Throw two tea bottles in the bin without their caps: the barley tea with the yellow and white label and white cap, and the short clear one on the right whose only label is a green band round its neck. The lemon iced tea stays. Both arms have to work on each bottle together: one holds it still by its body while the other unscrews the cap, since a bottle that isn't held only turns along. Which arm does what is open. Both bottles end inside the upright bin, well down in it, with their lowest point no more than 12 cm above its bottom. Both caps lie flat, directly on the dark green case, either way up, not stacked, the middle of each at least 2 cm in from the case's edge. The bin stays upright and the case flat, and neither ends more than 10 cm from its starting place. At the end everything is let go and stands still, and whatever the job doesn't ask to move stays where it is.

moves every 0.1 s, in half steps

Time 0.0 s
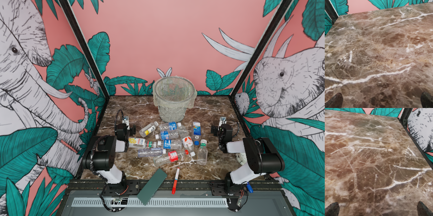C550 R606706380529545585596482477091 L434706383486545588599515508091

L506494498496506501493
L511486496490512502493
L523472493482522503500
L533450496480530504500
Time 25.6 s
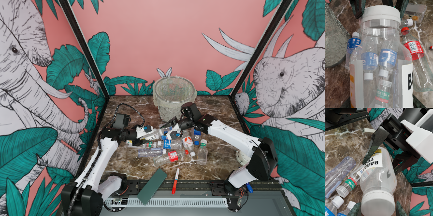C550 R500660341411544492459427555038 L482671340573563528519521404056

R500498500538484504490
R500498500520492503490
R500498500511496502490
hold
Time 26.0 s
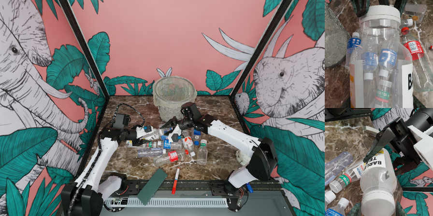C550 R500660341411544492457421544038 L482671340573563528519521404056

hold
hold
hold
R511492502 L496500500
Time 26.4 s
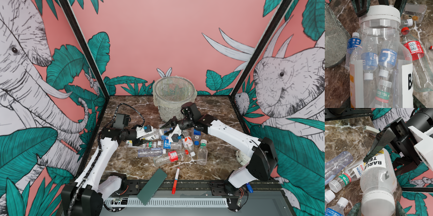C550 R500660341411544492457421544038 L482671340573563528519521404056

R525488503 L489504500
R540482499499504498490 L482506498
R555480498494506496490 L472512500
R543498479487512488490 L482496515497492499490
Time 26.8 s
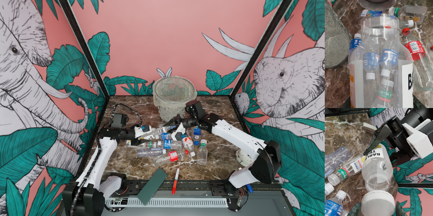C550 R505656343410543496460419542038 L480671341574561528519522404056

R525516465478518483490 L495476532497486497490
R508534460474524478490 L512452547498480494490
R503552463470528473490 L520430563503476492490
R501562470469532469490 L525424570505472492490
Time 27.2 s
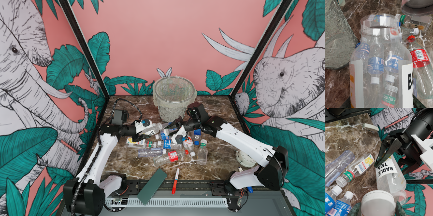C550 R506655337412547499459424550038 L482665346576558531525518405056

R504556483473528474490 L515444561504472494490
R506554483475530475490 L510444565503470497490
R506552483475530475490 L512440570503468497490
R503554475475532473490 L518426579505466496490
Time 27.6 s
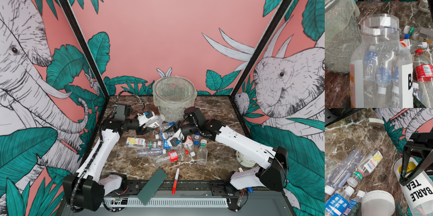C550 R504659334416555504458432560038 L487657354575555536534515407056

R505548481478528476490 L512438568507468497490
R509548484478530476490 L510438569507466495490
R511548483478530476490 L509434572507464495490
R506548476477532475490 L515422582508464493490
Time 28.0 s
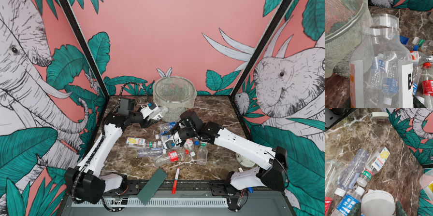C550 R503662330421561508460440569038 L491650361573553543543512411056

R507544480480528478490 L509430572509468494490
R508544482480530478490 L508430570509466494490
R507544484482532477490 L511428571509464494490
R503546481480532476490 L515418578510462492490
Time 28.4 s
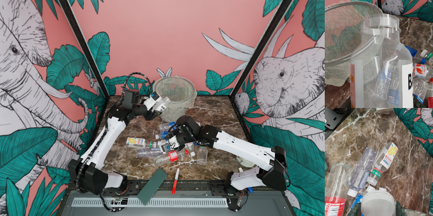C550 R502666326427568511462448576038 L496642369571550549552510415056

R505540485482528477490 L507428568510466494490
R503540490482530477490 L507432572510464492490
R502542489482532475490 L512434579510464492490
R499544481481534473490 L520428589511462489490
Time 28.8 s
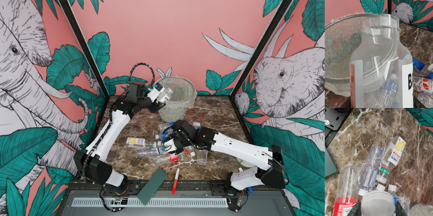C550 R501669322434574513467456584038 L500635378567548556561507421056

R504540488485528478490 L508442570512466491490
R505540490485528478490 L508452574512464491490
R506540487484530476490 L512458581513464490490
R499542481482532475490 L526454599515462488490
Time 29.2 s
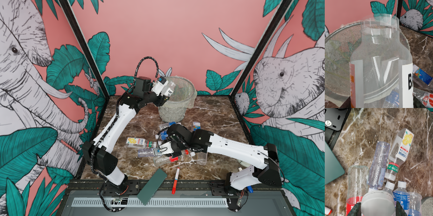C550 R500671319441580514473464589038 L505633387563547562568504427056

R502538484485526478490 L515458582515466490490
R508540486487528477490 L513458583515464488490
R507540484486530475490 L514452585516462487490
R503542480483532474490 L523446598518460486490
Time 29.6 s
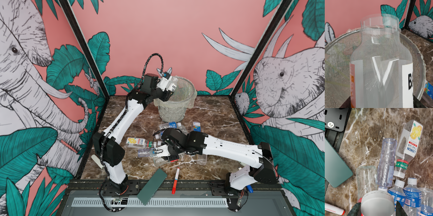C550 R498674316448584514479472594038 L511633398558545568575502434056

R504540483486526475490 L517454581516466487490
R508542482485530474490 L512470581513466490490
R508544477485532472490 L512480579512466491490
R508542476485532472490 L513478578513468490490
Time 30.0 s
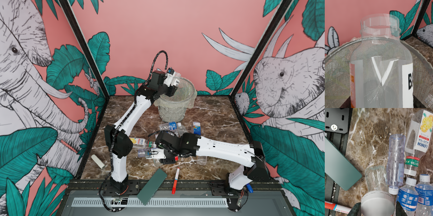C550 R496677312456589512488481597038 L517635408553543573581499441056

R509548473483534468490 L511504571509474494490
R511552472481538467490 L505520562506478498490
R511548474484534470490 L500514554508480499490
R516554470482536466490 L500508549509482501490
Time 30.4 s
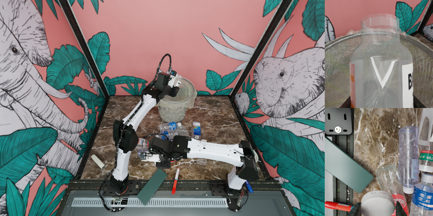C550 R494682307466594508499491600038 L520645415550548572583497444056

R519556467481540462490 L499502546511484500490
R517558461478544459490 L497482537513484499490
R522564457477544457490 L491474527514484499490
R527566453474546456490 L489460521516484498536
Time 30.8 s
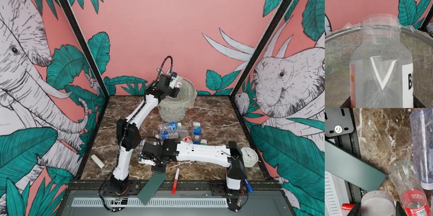C550 R492688303479598504517500599038 L522649418549550572584497445058

R529564452474546454490 L488458518516486496536
R529564459480538460490 L488458518516486496530
R530562467487530466490 L488458518516486496500
R534556472493524471490 L488460518514486499500
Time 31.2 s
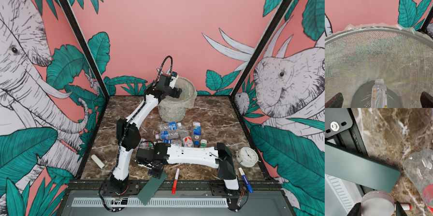C550 R491694298490599497533506594038 L522649418549549572584497445090

R532550479496518474490 L487460516514486499500
R532552483499512475490 L487462516514486499500
R532554489501508476490 L487462516514486499500
R533554491504506477490 L487462516514486499500
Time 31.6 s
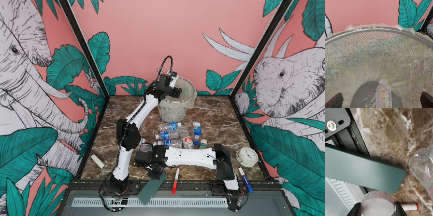C550 R491697296493600496538506592038 L522649418549549572584497445090

R529554493505504479490 L487462516514486499500
R528554494507504480490 L487462516514486499500
R527550498508502482490 L489464515512488497500
R528544500508502482490 L489468511510490498500
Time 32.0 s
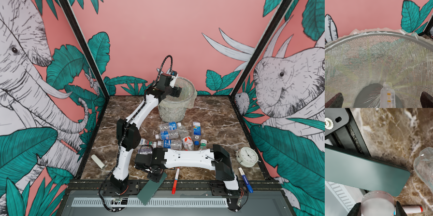C550 R492700295494600497539505592038 L521646420546546575585499448090

R529538502505502481490 L492474507507494497500
R529534502505502481490 L495486504504496499500
R529534502505502481490 L494488502
R529532502505502481490 L494490502
R529532502505502481490 L494490502
R529532502503502481490 L494490502
R529532502503502481490 L494490502
R529530502504502483490 L494490502
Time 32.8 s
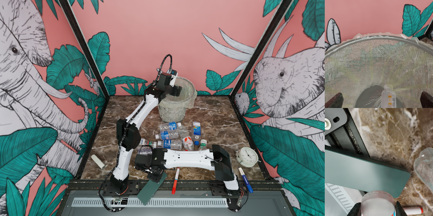C550 R491700295494600497539505592038 L521645420546545577586499449090

R529530502504502483490 L494490502
R529532502503502481490 L496490501
R530532501505502481490 L496490501
R530532501505502481490 L496492501
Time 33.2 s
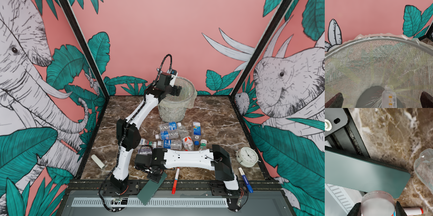C550 R491700295494600497539505592038 L520645420545545577586499450090

R530532501505502481490 L498494501
R532530500503502481490 L498496501
R532532500503502481490 L498494501
R530528501503500481490 L498494501
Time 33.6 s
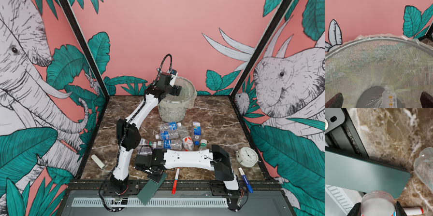C550 R492701295495600498540504592038 L520644420545545577586499450090

R528524500504500483490 L498496501
R526522501502500484490
R525520499503500486490
R525520499503500486490
R525520499503500486490
R526520501503500486490
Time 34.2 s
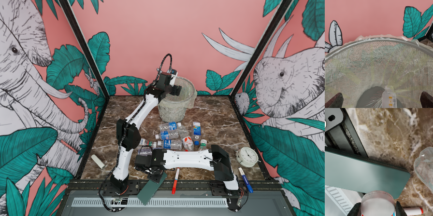C550 R492702295496600498539503592038 L520644420545544577587499450090

R526520501503500486490
R523518499501500487490
R522516500501502487490
R519516499502502489490
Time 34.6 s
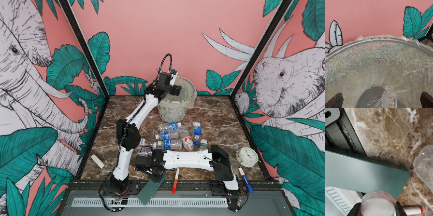C550 R493702295497600499540502592038 L520644420545544577587499450090

R519514499502500489490
R517512500501500491490
R517512500501500491490
R517512500500500489490
R517512500500500489490
R517512500501500491490
R515512500501500491490
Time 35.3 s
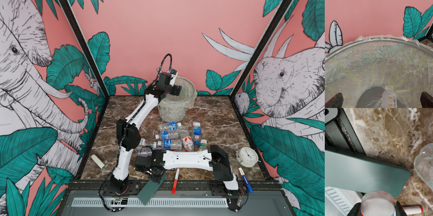C550 R493703295498600499540502592038 L520644420545544577587499450090

R515510500501500491490
R515512500501500491490
R515510500501500491490
R515510500501500491490
R515510500501500491490
R515510500501500491490
R515510500501500491490
R513510501502500493490
R511508500502500493490
R509504501
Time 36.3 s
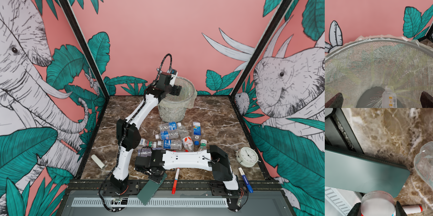C550 R494704295500600499540501592038 L520644420545544577587499450090

R506504500
R504502499
hold
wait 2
R501512502500500500507
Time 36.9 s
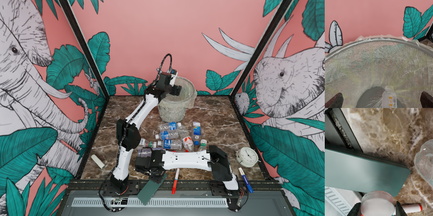C550 R495704295501600499540500592038 L520644420545544577587499450090

R497522503
R496530506
R494534507
R492530507
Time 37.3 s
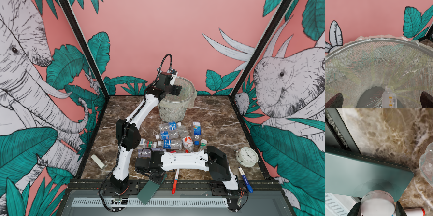C550 R495708295503600499540499592038 L520644420545544577587499450090

R490522508
R490518508
R492518507
R495520508
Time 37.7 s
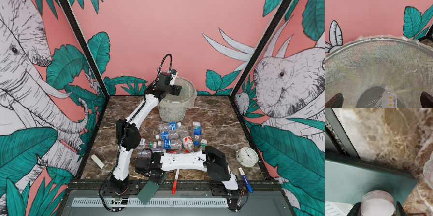C550 R495710295503600499540500592038 L520644420545544577587499450090

R497520508
R497518508
R497514508
R495508508
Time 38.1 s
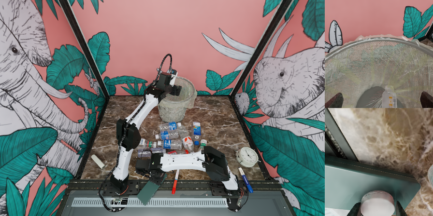C550 R495712295503600499540500592038 L520644420545544577587499450090

R495506508
R497504508
R497504508
R497504508
R497504508
R497504508
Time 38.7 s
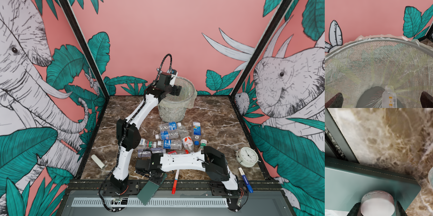C550 R494713295502600499540500592038 L520644420545544577587499450090

R498504505
R499504503
R501502504
hold
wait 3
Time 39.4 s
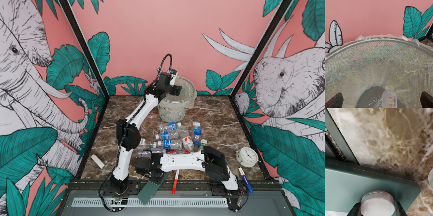C550 R494713295502600499539500592038 L520644420545544577587499450090

hold
hold
hold
hold
R501502502500500500540
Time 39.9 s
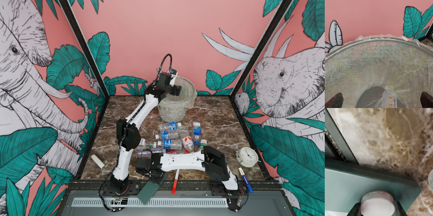C550 R494713295502600499539500592046 L520644420545544577587499450090

R501502502502500499540
R498498501500500500529
R496496495501500502507
R494496491
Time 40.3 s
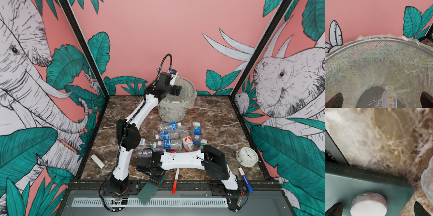C550 R495714297502600499541500591083 L520644420545544577587499450090

R494494490
R494494490
R494496490
R494476490501508502500 L490486487
R494458490503516503500 L483474472
R494424491506530504500 L467448444500500500500
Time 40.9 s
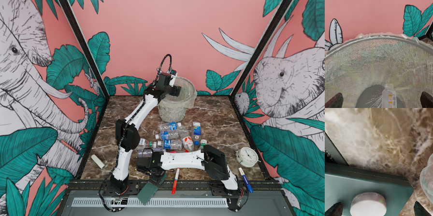C550 R495713297503600500544499590083 L519643418545545577587499450090

R493392492509540507500 L457424422500500500500
R506386498510544509500 L451428414
R527394504510546509500 L451448414497500503500
R541412506509542507500 L460484430491500506500
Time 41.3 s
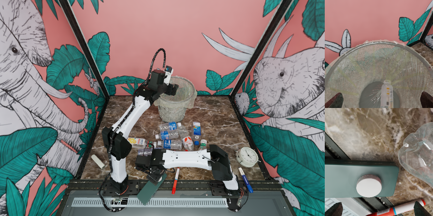C550 R496702298501600504560497580083 L512628405546540579586499450090

R555432515508542505500 L464518435488500507500
R566452521508542505500 L461536434487498510500
R570462526508540503500 L460540430488500507500
R566460532509542507500 L456524427493498505500
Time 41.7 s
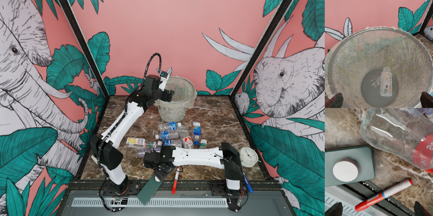C550 R507699302504600506574493567083 L505631394545546577587500450090

R560456532511540511500 L456516427
R559460531511540511500 L460516432496500501500
R560460532511540513500 L462516435
R558462533511540513500 L464518437
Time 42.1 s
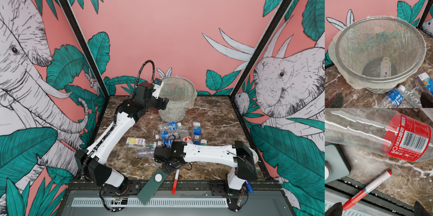C550 R518696307504599509585492552083 L498632380544546577587500450090

R555464532511538513500 L467522438496500501500
R558466533511540513500 L471518449
R564468537513542510500 L477518457
R555472532513538510500 L484524470493500505500
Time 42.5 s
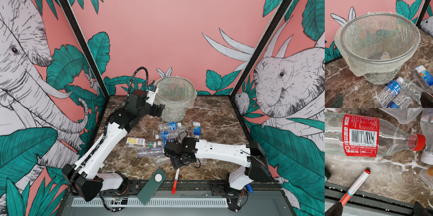C550 R529695312504599512594492534083 L492632371545545578587500450090

R558474533513538510500 L492526486491500506500
R564478533513540510500 L497524499491500506500
R559478531512536508500 L501528502491500506500
R561478534512538508500 L501528504491500506500
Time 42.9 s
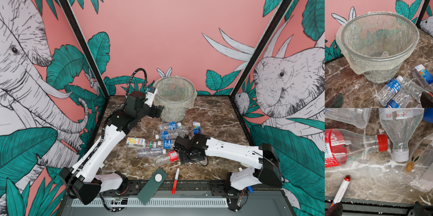C550 R540694317505599515599493515083 L491632369545544578587500450090

R563480535514538508500 L501526504491500506500
R560484532511534506500 L501522504491500506500
R562482534514536508500 L501522504491500506500
R561482534514536508500 L503522503491500506500
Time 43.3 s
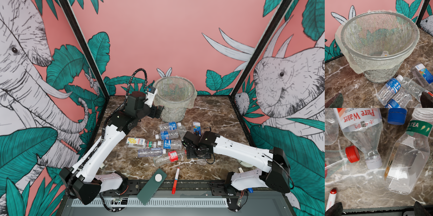C550 R551694322506598517600494497083 L491633369545545577587500450090

R557484531514534508500 L503522503491500506500
R550486530513528506500 L501520504493500505500
R539490528513524506500 L500520504493500505500
R531492524510520505500 L501520504493500505500
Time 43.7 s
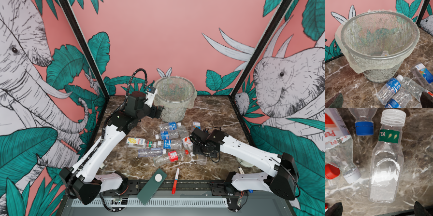C550 R560695326508598519598495481083 L491633369545545577587500450090

R524492523510516505500 L503520503493500505500
R519490521510514505500 L503520503493500505500
R511492517510510505500 L501520504493500505500
R506494515510506505500 L500520504493500505500
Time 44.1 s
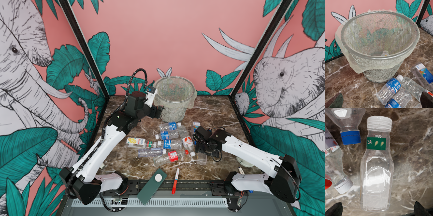C550 R564697328509598519596496474083 L491633369545545577587500450090

R504496516510504505500 L500520504493500505500
R502496516510504505500 L501520504493500503500
R502494516510502505500 L503520503493500503500
R498490516510500505500 L503520503493500505500
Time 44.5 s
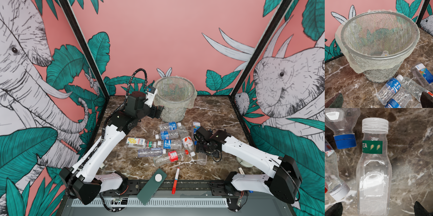C550 R565699329509598520596497472083 L491633369545545577587500450090

R496486512508500503500 L503520503493500505500
R494482511508500503500 L503520503493500505500
R495482508508500503500 L501520504493500505500
R495482508508500503500 L501520504493500505500
R495482508508500503500 L501520504493500505500
R495482508508500503500 L501520504493500505500
R495482508508500503500 L501520504493500505500
